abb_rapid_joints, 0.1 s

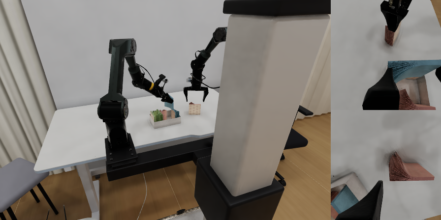R joints 16 124 -70 -1 37 38, 362 -200 108, 1 0 -100, -36 -93 0, 98. L joints -25 128 -69 95 -42 -47, 347 -17 149, 3 -76 -65, -100 -8 4, 68. Camera -637 305 638, 84 -26 -48, -30 -95 -2
T_ROB_R: MoveAbsJ [16.1,124.2,-70.0,-1.4,36.7,37.6], vmax, fine, tool0;
T_ROB_R: g_MoveTo 98.5;
T_ROB_L: MoveAbsJ [-25.4,128.2,-69.1,94.9,-41.9,-46.9], vmax, fine, tool0;
T_ROB_L: g_MoveTo 67.6;

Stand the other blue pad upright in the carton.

T_ROB_R: g_MoveTo 99.8;
T_ROB_L: MoveAbsJ [-25.8,128.3,-70.6,98.5,-44.0,-46.1], vmax, fine, tool0;
T_ROB_L: g_MoveTo 28.1;
